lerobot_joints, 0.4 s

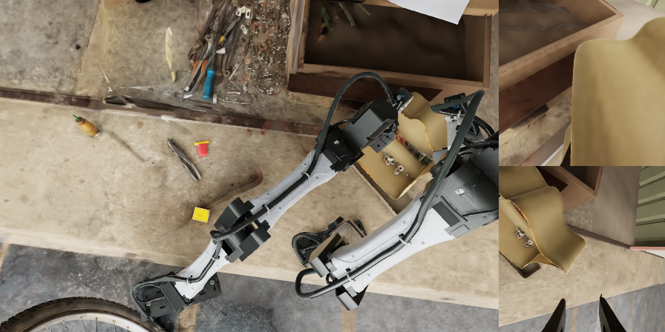R joints -69 65 108 -88 1 -62, 72 -424 397, 24 -67 -70, -22 -74 63, 30. L joints -69 137 134 -29 2 -4, 236 -404 220, 27 -80 -53, -93 -37 8, 4. Camera 16 20 972, 27 -9 -96, -31 -95 0
{"right_j1.pos": -69.2, "right_j2.pos": 65.2, "right_j3.pos": 108.2, "right_j4.pos": -88.3, "right_j5.pos": 1.4, "right_j6.pos": -62.2, "right_grip.pos": 32, "left_j1.pos": -68.6, "left_j2.pos": 136.9, "left_j3.pos": 133.9, "left_j4.pos": -29.0, "left_j5.pos": 2.5, "left_j6.pos": -4.0, "left_grip.pos": 4}

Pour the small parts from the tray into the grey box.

{"right_j1.pos": -69.2, "right_j2.pos": 65.2, "right_j3.pos": 108.2, "right_j4.pos": -88.3, "right_j5.pos": 1.4, "right_j6.pos": -62.2, "right_grip.pos": 32, "left_j1.pos": -69.7, "left_j2.pos": 140.0, "left_j3.pos": 137.0, "left_j4.pos": -26.9, "left_j5.pos": 6.0, "left_j6.pos": -5.1, "left_grip.pos": 0}
